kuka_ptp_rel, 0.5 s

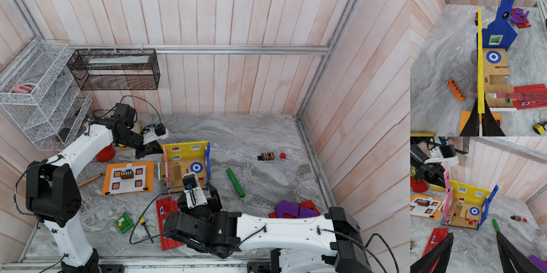R joints 82 76 58 -37 65 39, 193 -45 242, 93 10 -35, 17 -96 20, 68. L joints -12 109 92 -53 41 62, 387 101 176, 11 -70 -70, -99 -13 -2, 6. Camera -124 -62 877, 64 -1 -77, -1 -100 0

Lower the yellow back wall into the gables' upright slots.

R: GRIP(68.3)
L: PTP_REL {A1 0.11, A2 0.08, A3 -1.19, A4 1.10, A5 -0.07, A6 0.00}
L: GRIP(3.9)
